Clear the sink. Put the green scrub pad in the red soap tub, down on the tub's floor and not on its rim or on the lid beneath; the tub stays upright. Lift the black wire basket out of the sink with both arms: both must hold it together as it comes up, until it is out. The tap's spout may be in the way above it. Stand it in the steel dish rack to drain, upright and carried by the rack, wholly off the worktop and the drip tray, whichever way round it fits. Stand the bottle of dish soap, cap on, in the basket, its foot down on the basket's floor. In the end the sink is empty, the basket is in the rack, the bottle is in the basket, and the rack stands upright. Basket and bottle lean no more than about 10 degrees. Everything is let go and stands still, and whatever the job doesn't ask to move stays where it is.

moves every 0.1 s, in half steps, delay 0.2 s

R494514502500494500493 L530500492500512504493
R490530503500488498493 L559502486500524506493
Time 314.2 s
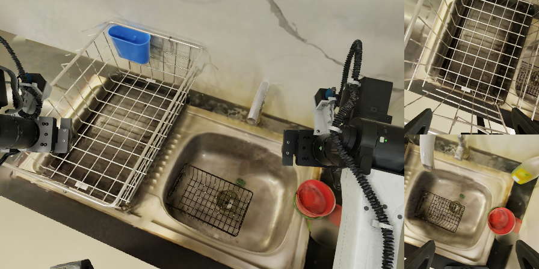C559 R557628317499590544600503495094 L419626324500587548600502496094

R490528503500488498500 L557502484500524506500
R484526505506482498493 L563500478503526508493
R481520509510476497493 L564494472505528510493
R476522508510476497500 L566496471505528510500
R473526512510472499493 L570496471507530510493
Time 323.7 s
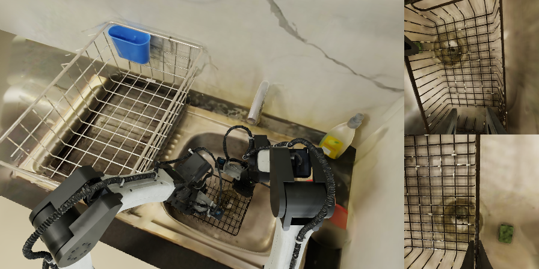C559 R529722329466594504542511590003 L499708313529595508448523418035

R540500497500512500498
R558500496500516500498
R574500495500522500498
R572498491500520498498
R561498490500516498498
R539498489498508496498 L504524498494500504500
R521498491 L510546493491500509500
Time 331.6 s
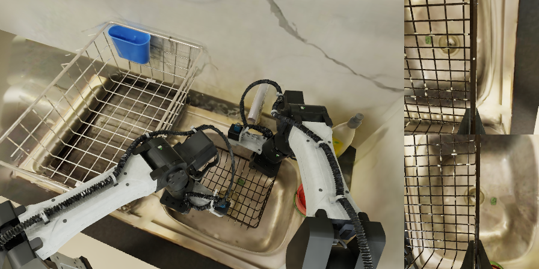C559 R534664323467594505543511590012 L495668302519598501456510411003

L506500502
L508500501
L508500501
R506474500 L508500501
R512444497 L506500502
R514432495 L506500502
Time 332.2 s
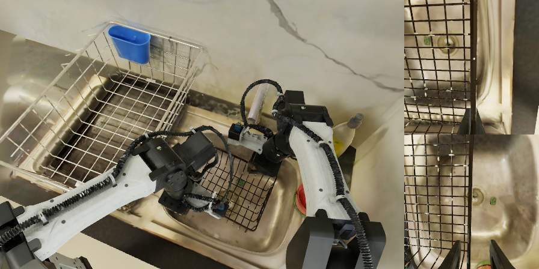C559 R535662324467594507544509589033 L494668301518598501454509412003

R535444488496498498500 L506500502
R557464480492498497500 L506500502
R569474479490498497500 L506500502
R577486483492496495500 L504500502
R577496485494494494500 L504500504
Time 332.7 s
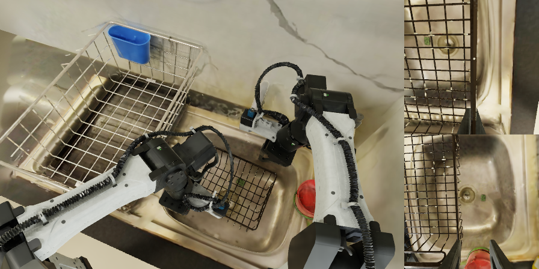C559 R545651327468594513549505587033 L495668301519598501456509411003

R581506484495492492500 L504500504
R585510488495492492500 L509480507502498498498
R586512492497492490500 L511460511502496496498
R586512494497492490500 L511442513504492496498
R582514492495492490500 L511430513506490494498
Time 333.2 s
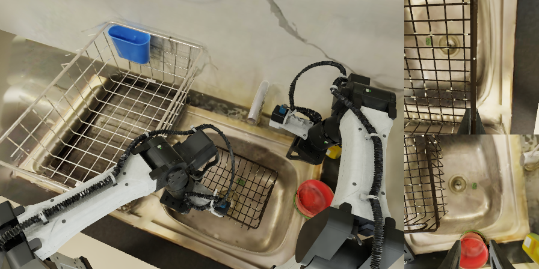C559 R561651328470594516552502585033 L496665302520598502457511411003

R580512493495492490500 L509426511504490494498
R578512491493492490500 L505424514504488496498
R553510486491492493500 L501448508502490498498
R527510484489490493500 L501448510502488498498
R505508480490490495500 L499446512502488498498
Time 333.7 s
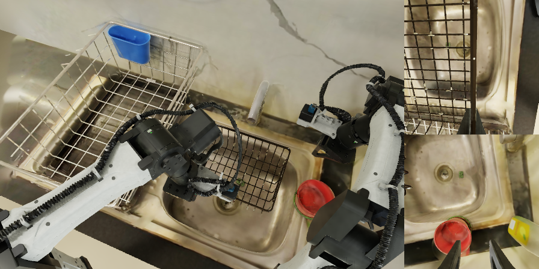C559 R578652331474594520555497584033 L501648306529595509463519409003

R499506480490490497500 L503428520506486496498
R497506482490492497500 L501444518508488495498
R497506482490492497500 L493444520508484495498
R497506484490494497500 L488444525508480495498
R497506490494496498500 L488428535512478493498
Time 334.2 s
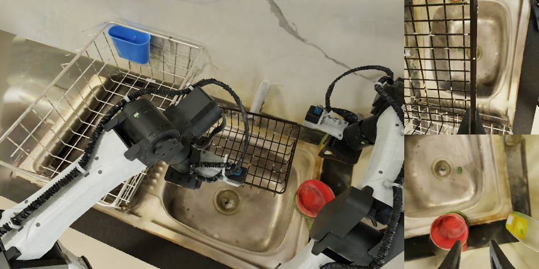C559 R579652329475595518553498585033 L503636308533593513470524408003

R498504496 L488444533512480493498
R484528503 L474446536514476493498
R470552508 L461448539514470493498
R467562510 L459446541516468493498
R469558520508504495506 L453444545519466491498
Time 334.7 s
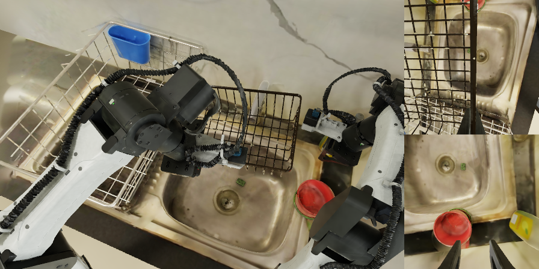C559 R577657327474596511549503587033 L501623311538590520482528406003

R474550528515510491506 L447450542519464491498
R472552528517510491500 L440448538519464491498
R470554532517512491500 L424446537519460491498
R472558536519512491500 L412442536521460489498
R473558538519512491500 L406444534521458491498
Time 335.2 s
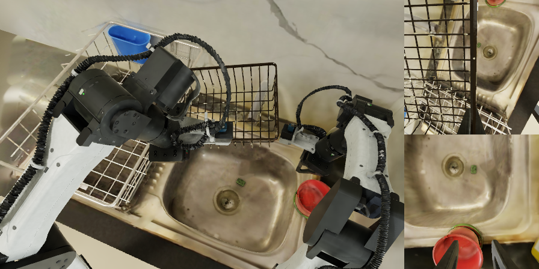C559 R567674327473596507547507588039 L492617318536588530503532405003

R471558538519512491506 L404460535516458493498
R471556540519514491506 L406484534510460495498
R473556540520514493500 L410500536504462498498
R473558540520514495500 L412510538500462500498
R471562540520514495500 L420508538500464498498
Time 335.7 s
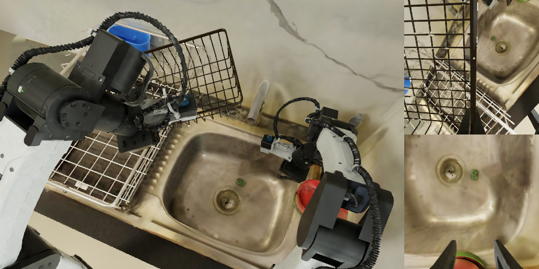C559 R559688329475597507547506588044 L476614323531587539526532409003

R469568538516512495500 L422510531500466496498
R467576538514512497507 L424514527498468496498
R469582538512514497507 L424514525498468496498
R468582534512514497500 L428510527500470496498
R466580534512514497500 L430514525500468498498
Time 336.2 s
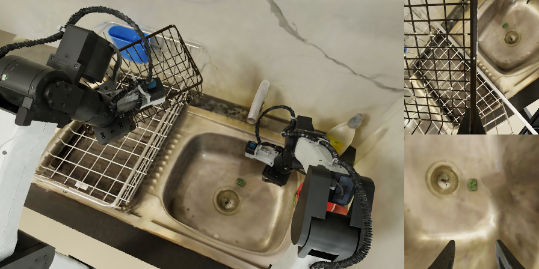C559 R551701332477597511548501588050 L461619330522590539546525415003

R466578536514512497500 L432520525498468498498
R466578536514514499500 L434526527496470498498
R466578534514514499506 L440538528492468501498
R464578535514514499506 L446556530490468503498
R468568532514512499500 L456564529488472503498
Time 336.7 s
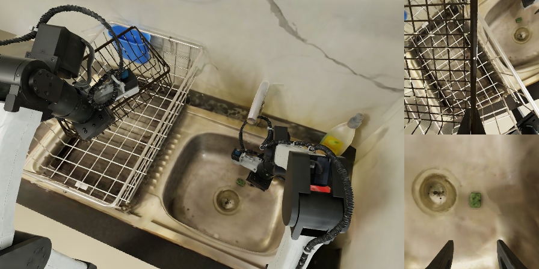C559 R543717335479597511549500587053 L447623333516592536564519425003

R482544527512512499500 L466578528488474505498
R496518522512512499500 L472582530490474507498
R503504520512512501500 L478592530491476509498
R503502514510510501500 L480568527497480510498
R503502510508510501500 L482568527499482512498
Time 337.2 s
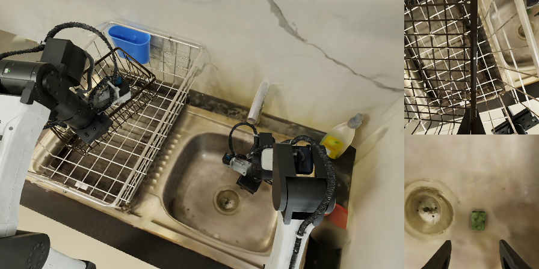C559 R539726337480597514550498587056 L443639333512597522575506434003

R502502506506510502500 L482576527501482512498
R502500506504508502500 L483594521497482512498
R503498508504506502500 L483574517499486512498
R503496508 L485570519503490512498
R500498504 L487570521505492512498
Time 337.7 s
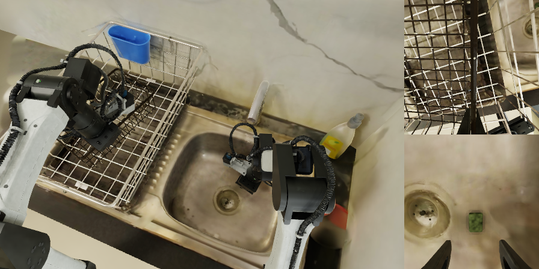C559 R539726338480597516553496585056 L442653334509598516580502441003

L489580517503494512498
L489574513503494514498
L489550515507496514498
L489544517507498512498
L487540515507498512498
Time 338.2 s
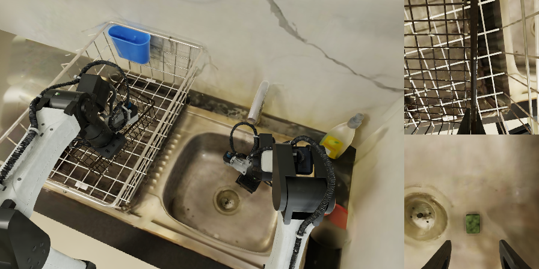C559 R539726338480596518554496584056 L442664334508599515583502444003

L487544511505500512498
L486542507503500512498
L484540505503500512498
L486538507505500512498
L484538505503500512498
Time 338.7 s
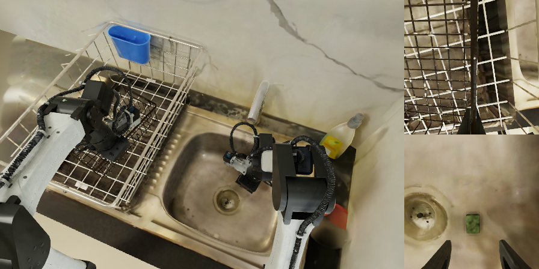C559 R539726338480596518554496584056 L443668336508598516583503444003

L484536505503500512498
L484530505503500512498
L484526503503500512498
L484524501501500512498
L486522501501500512498
